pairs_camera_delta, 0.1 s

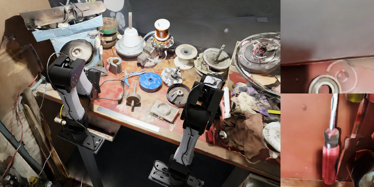R 306 139 1102, 19 76 62, 98 -11 -17, 41. L -278 -36 1315, -29 -16 94, 94 -24 25, 28. Camera 999, 0 -64 -77

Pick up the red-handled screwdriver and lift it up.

R: position x=+4 y=+10 z=+9 grip=+1 | L: grip=-28
